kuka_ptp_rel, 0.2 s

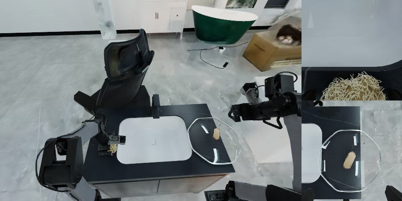R joints -13 75 100 -85 -6 -11, 272 -349 313, 50 1 -87, 1 -100 -1, 92. L joints -1 99 58 -49 13 89, 286 275 16, 0 -21 -98, -100 0 0, 92. Camera -62 64 808, 66 -4 -75, -6 -100 0

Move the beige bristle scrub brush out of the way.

L: PTP_REL {A1 -0.04, A2 0.14, A3 0.06, A4 0.01, A5 0.00, A6 -0.05}
